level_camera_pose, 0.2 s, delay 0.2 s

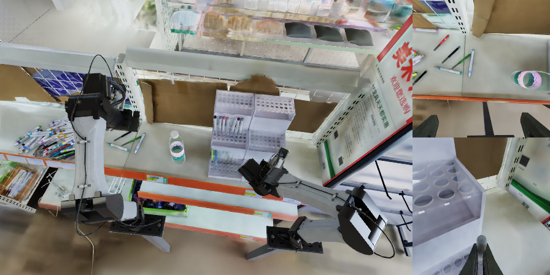R 309 790 392, 56 40 73, 80 -5 -59, 7. L -271 623 456, 4 89 45, 100 0 -9, 92. Camera 926, 2 84 54, 100 -2 0
R577697348556540573580495441007 L432656364504589545600500491092

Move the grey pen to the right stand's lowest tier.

R579708347553541574582499442001
